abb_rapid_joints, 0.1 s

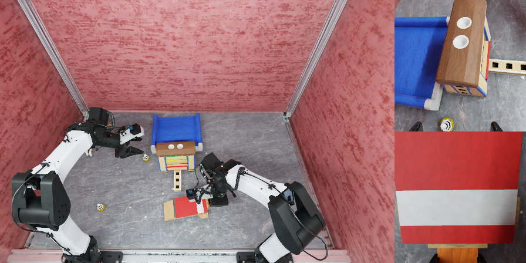R joints 35 89 55 -50 -10 -62, 207 -122 52, -3 20 -98, 99 14 0, 30. L joints -2 97 80 -49 46 68, 379 168 190, 26 -72 -65, -97 -22 -14, 56. Camera -126 -62 893, 64 0 -77, 0 -100 0
T_ROB_R: MoveAbsJ [35.5,89.5,54.9,-50.2,-10.2,-62.2], vmax, fine, tool0;
T_ROB_R: g_MoveTo 29.8;
T_ROB_L: MoveAbsJ [-2.2,97.4,80.4,-48.8,45.8,68.3], vmax, fine, tool0;
T_ROB_L: g_MoveTo 56.2;

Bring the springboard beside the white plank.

T_ROB_R: MoveAbsJ [35.4,88.2,54.5,-49.6,-13.0,-63.6], vmax, fine, tool0;
T_ROB_R: g_MoveTo 0.0;
T_ROB_L: g_MoveTo 57.4;
